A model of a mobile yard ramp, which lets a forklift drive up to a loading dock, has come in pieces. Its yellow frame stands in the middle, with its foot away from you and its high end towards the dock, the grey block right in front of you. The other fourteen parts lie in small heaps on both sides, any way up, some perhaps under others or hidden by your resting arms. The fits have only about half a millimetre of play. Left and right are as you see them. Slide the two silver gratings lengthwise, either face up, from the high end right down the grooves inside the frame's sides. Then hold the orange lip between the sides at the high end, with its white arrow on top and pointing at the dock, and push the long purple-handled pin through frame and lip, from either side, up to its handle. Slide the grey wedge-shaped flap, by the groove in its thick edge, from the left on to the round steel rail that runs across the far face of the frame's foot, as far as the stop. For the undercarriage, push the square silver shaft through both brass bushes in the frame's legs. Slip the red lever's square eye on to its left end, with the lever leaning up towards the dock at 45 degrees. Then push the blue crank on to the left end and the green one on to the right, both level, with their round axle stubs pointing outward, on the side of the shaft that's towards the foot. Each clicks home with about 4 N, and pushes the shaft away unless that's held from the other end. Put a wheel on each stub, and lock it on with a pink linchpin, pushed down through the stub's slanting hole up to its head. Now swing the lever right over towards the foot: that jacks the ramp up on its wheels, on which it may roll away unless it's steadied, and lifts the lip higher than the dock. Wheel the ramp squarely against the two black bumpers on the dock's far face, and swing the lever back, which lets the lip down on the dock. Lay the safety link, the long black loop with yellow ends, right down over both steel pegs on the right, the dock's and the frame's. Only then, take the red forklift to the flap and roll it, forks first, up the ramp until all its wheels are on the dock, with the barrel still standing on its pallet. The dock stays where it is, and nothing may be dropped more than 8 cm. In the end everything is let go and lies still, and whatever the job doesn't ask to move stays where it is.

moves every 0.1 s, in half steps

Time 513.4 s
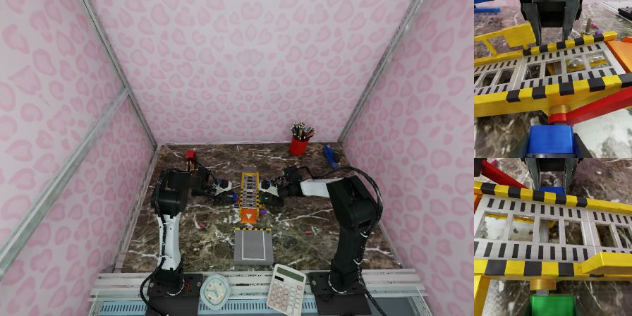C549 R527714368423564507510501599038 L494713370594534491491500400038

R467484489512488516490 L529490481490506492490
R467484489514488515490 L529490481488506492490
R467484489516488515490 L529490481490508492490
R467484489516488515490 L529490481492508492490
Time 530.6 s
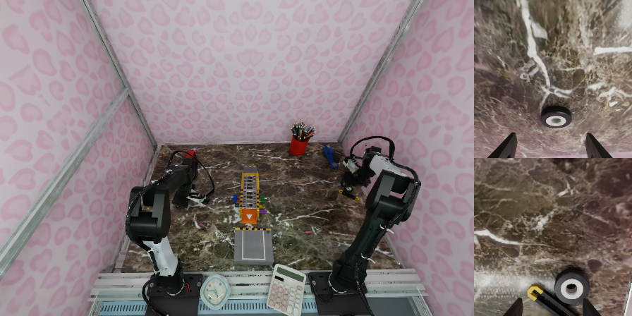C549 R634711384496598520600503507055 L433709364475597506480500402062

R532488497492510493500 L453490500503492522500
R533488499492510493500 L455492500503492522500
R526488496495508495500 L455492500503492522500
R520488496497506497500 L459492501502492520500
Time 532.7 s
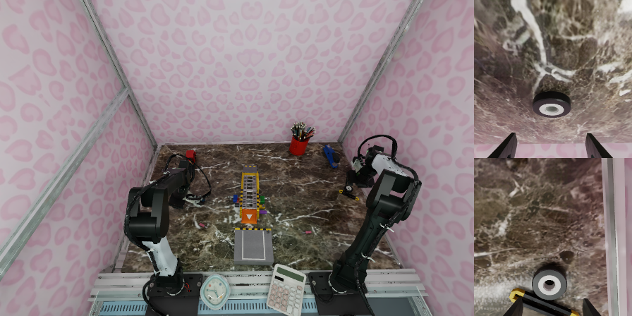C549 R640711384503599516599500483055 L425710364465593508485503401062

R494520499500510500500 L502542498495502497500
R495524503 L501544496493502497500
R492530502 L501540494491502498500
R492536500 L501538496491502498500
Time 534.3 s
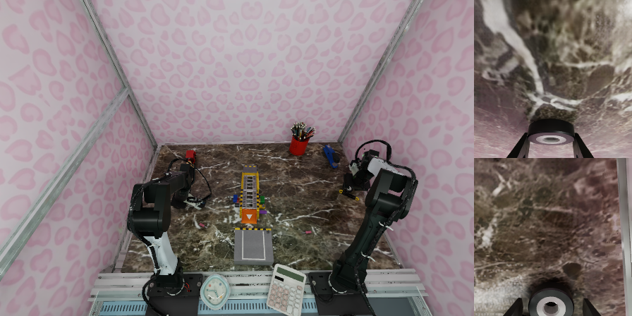C549 R639718384503599516598500480055 L425717364466594506484501401039

R498504500 L500500500500500500489
L500500500500500500489
hold
hold
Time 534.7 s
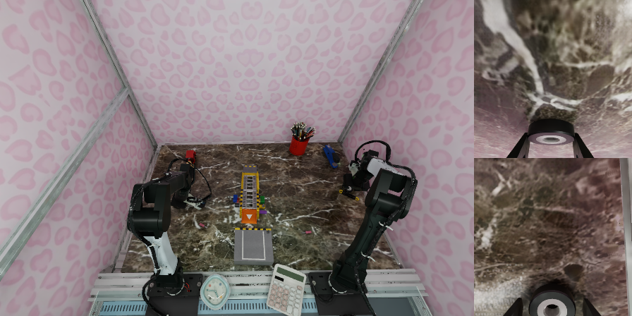C549 R639719384503599516598500480055 L425717364466594506484501401039

R500500500500500500472
R500500500500500500472
R500500500500500500484
R500500500500500500489
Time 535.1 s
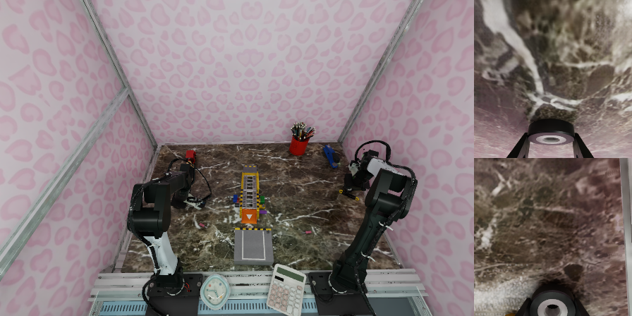C549 R639719384503599516598500480039 L425717364466594506484501401039

R500500500500500500489
R500500500500500500489
L500494500
L500488498
L500478498
L500470498
R500494500 L500460498
R500488500 L500450500
R500480500 L499450506
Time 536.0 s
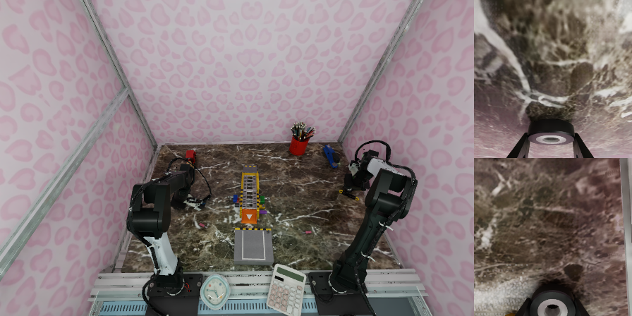C549 R639719384503599516598500480039 L425716362466594503484498401039

R500474500 L501454512506500501490
R500468500 L501464512506500501490
R500464502 L501470512506500501490
R503458503 L499470515508500500490
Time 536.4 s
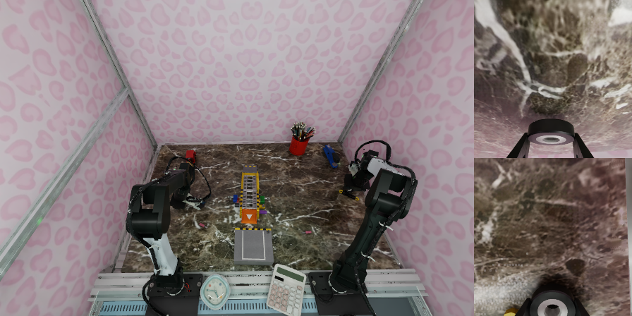C549 R639718383502599514598501480039 L425714362466594503484498401039

R504452507 L499470515508500500490
R504452509 L501472514508500500490
R504456509505500497490 L500480508
R506458509505500497490 L500492502
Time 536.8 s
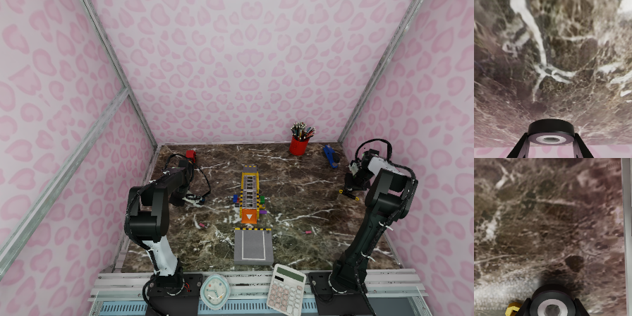C549 R639717383502599513598501480039 L425711364466594507484502401039

R504462509505500497490
R505462511507500496490
R506464511507500496490
R506464511507500496490
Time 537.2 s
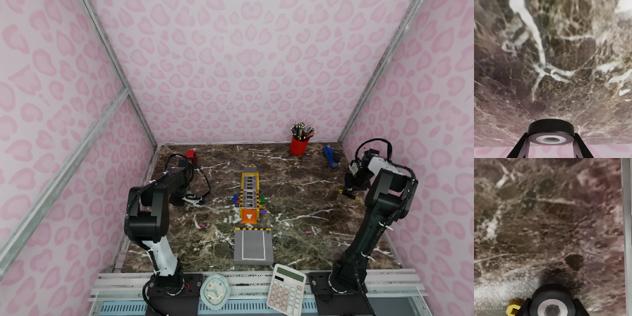C549 R639717383502599513598501480039 L425710364466594507484501401039

R505464511507500496490
R504468507507500496490
R503476503
R500488502
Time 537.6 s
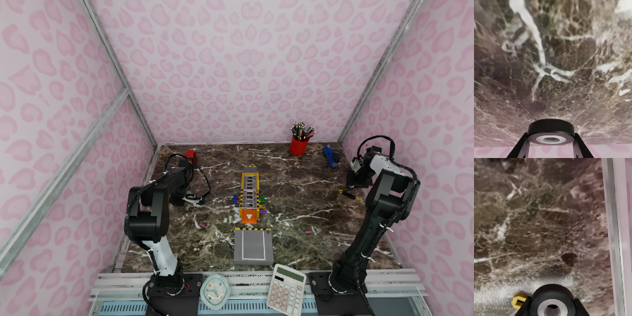C549 R639712384504599517598500480039 L425710364466594507484501401039

hold
R500508498
R500508498
R500508498
R500508498
R500508498
R500508498
R500508498
R500508498
R500508498
R493508485498494500490 L508500500498500492490
R488508472498488500490 L517498502497498484490
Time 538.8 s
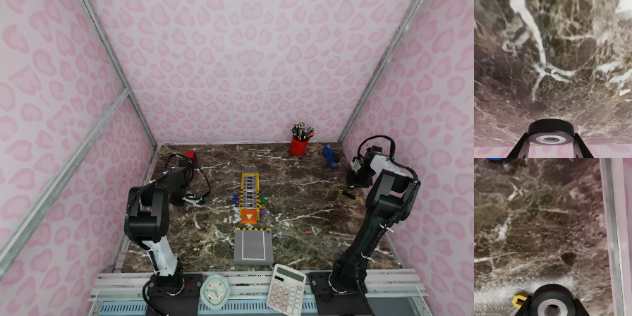C549 R639713383503599516598500480039 L425711364466594507484501401039

R475508450498476500490 L534494505494498471490
R470494439502468500490 L547490508491496461490
R468480435507460496490 L555490510492496453490
R466478436510454498490 L562496505489496447490
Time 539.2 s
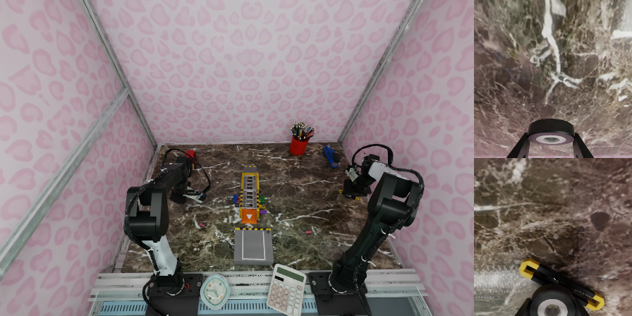C549 R633715372501599512600500494039 L430708366481598506486504401039

R475482452510462500490 L554504496486496454490
R473490451508462500490 L557504498485498452490
R470496445506458501490 L562502501485498450490
R469496450504464501490 L556500502488498455490
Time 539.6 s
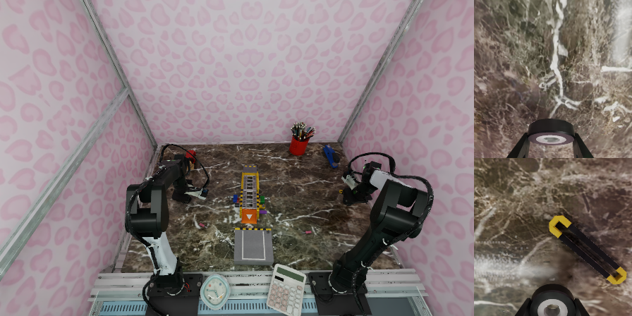C549 R628715362499599513599500513039 L437708367500600502488502401039

R471498449507464503490 L560498503487498452490
R471502451507464503490 L568498502486498446490
R471514451505468503490 L575498506487496439490
R475518460505472503490 L579498505486496434490
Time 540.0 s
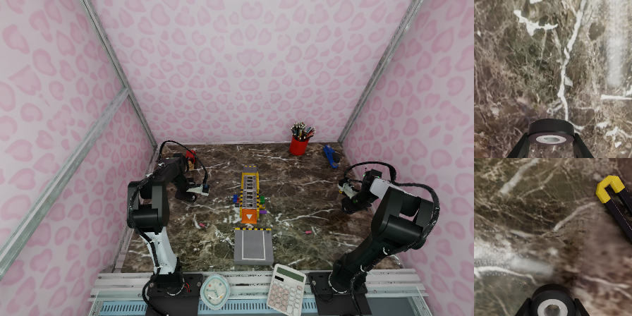C549 R624716354497599513596500528039 L444709368521598498491500400039

R486518481507480503490 L583496504485496432490
R492518492507486503490 L583492506487496431490
R496510501507492503490 L586490508489496429490
R497504503505496503490 L586488508489496429490
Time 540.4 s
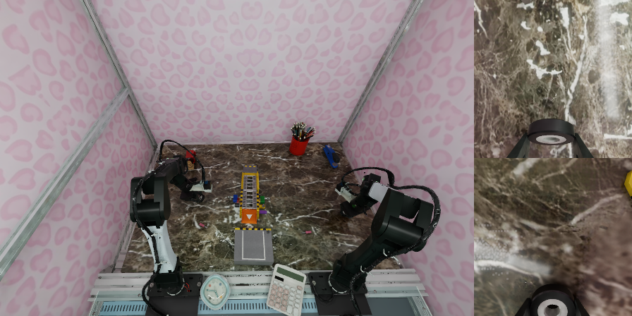C549 R623719352496599514594499534039 L453710368547588493492497400039

R496502501 L586488510489496429490
R493502497 L587488512488496427490
R493502495 L585488514488496427490
R493502495 L585486516490494426490
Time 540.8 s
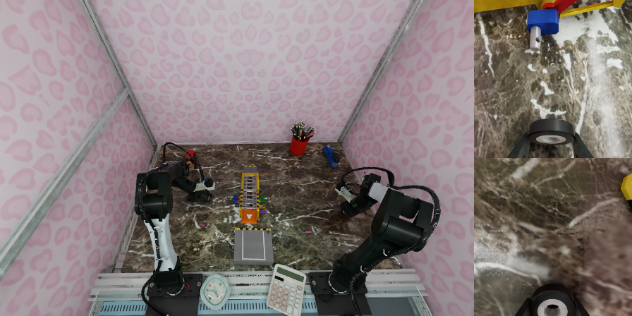C549 R623719352496599515594498534039 L463712369569571489493492401039

R493502495 L583486517491494428490
R495502495 L578484518493492430490
R495500497 L563482517496494444490
R497500497 L559484516498494453490
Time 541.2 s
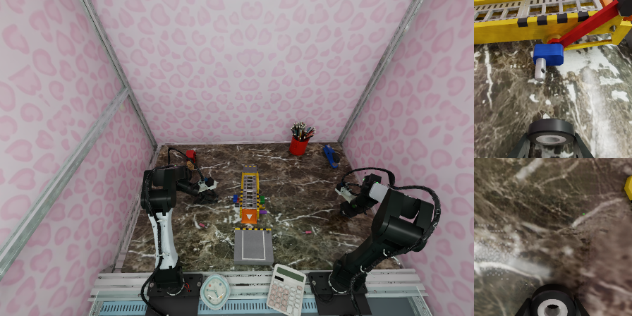C549 R623719352495599516594500534039 L471714370584552488493489401039

R497500497 L551484518500496461490
R497500497 L548488514501496465490
L543494511495496468490
L533492509496494472490
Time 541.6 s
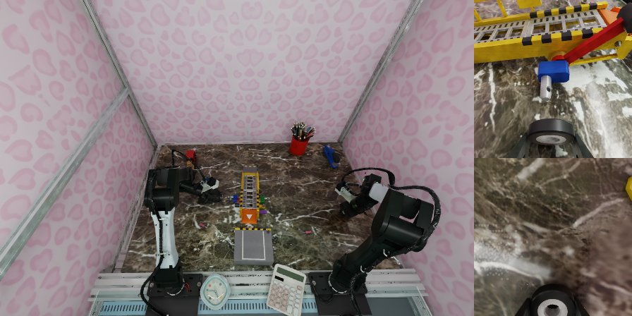C549 R622719352494599516594500534039 L476714371589544489492492401039

L530492506493494477490
L529496504493494479490
L533500499491496479490
L532500497490496482490
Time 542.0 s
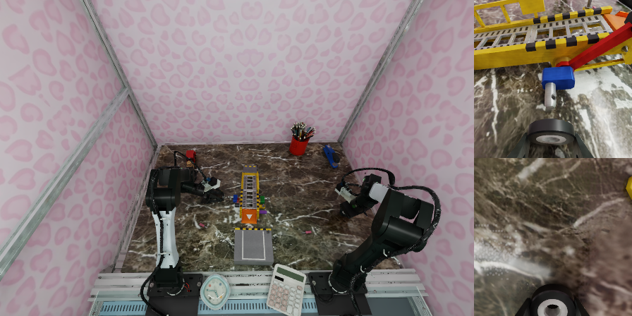C549 R622719352494599516594500534039 L479714372590542491493494400039

L526498498490496482490
L520498496490496484490
L516496497490498484490
L515494495490498484490
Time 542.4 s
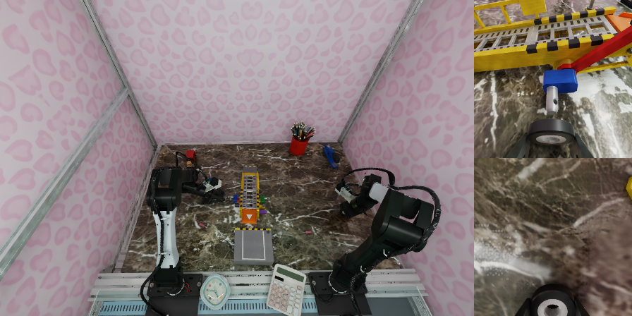C549 R622719352494599516594500534039 L480715372591541491493494400039

L513494495490498484490
L513494495490498484490
L513494495491498486490
L509494496494498491490
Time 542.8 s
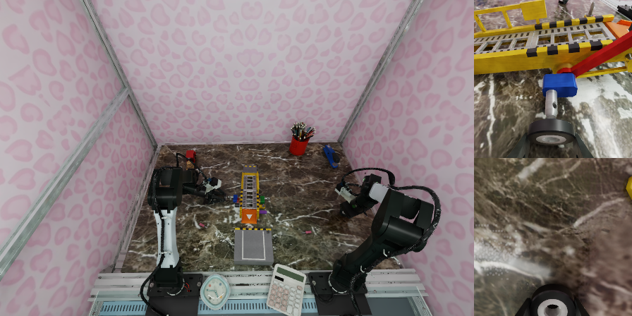C549 R622719352494599516594500534039 L481715372593536491493491401039

L506494499497500495490
L502494500
L500496500
hold
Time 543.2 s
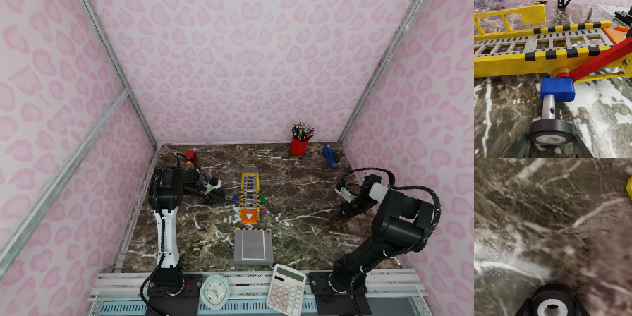C549 R622719352494599516594500534039 L482714371593534490493489401039

hold
hold
hold
hold
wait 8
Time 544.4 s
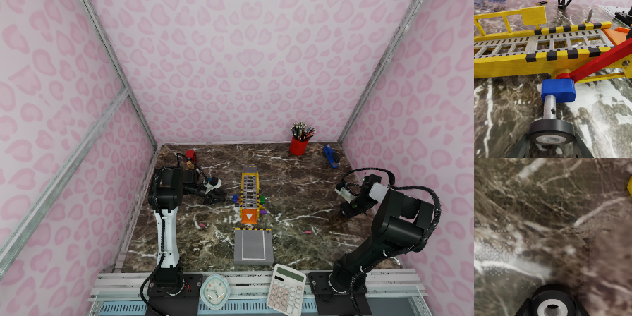C549 R622719352494599515594500534039 L482714372593534490493489401039

R502500500500498500516
R502500500500498500516
R500500502500500500512
hold
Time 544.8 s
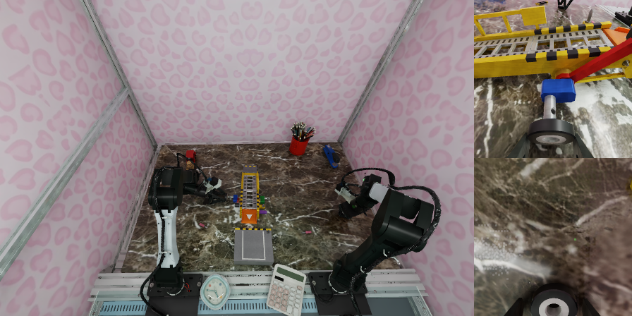C549 R622719352494599515594501535054 L482714372593534490493490401039

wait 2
R502496502
R502494502
R502486502
R502480502
R505468503
R507458505
R508454508499496494500
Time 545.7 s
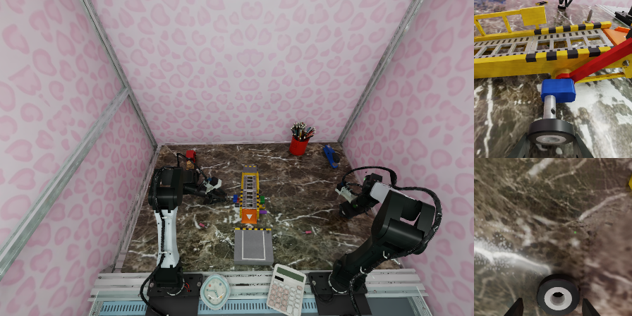C549 R622716351494599514594501535054 L482714372593534490493490401039

R508454507494494493500
R503464505485490489500
R500472502477486487500
R496484501468480483500
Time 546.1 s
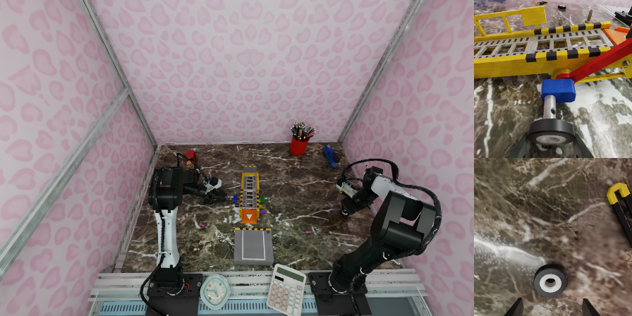C549 R623709353499600509592497539054 L482714372593534490493490401039

R499496496459480482500
R500506492453480480500
R502506489452480478500
R503502487455480479508
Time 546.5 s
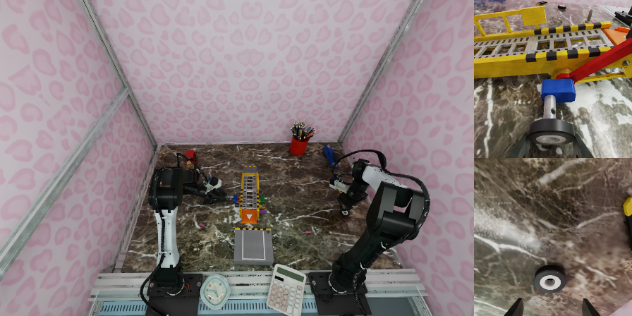C549 R621709354508599491587497550055 L482714372593534490493490401039

R503498487456482479508
R505498485461486482505
R505498485466488485500
R504500483475492489500
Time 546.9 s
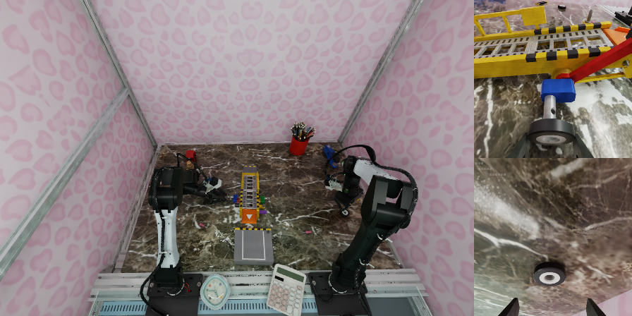C549 R621709355517596478582498557062 L482714372593534490493490401039

R505500485482496494500
R503502487487498495500
R502502491489500496500
R503504493491500498500
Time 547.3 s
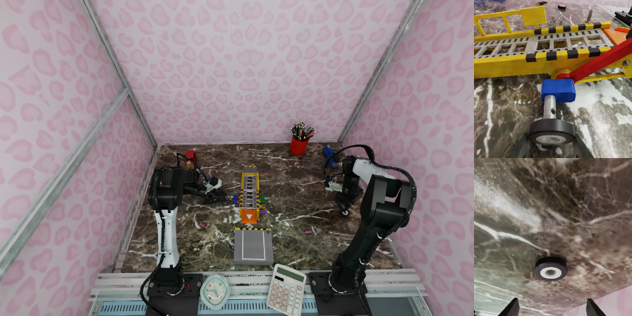C549 R622708353519595475582499558062 L482714372593534490493490401039

R501504496491500498500
R501504496494500499500
hold
hold
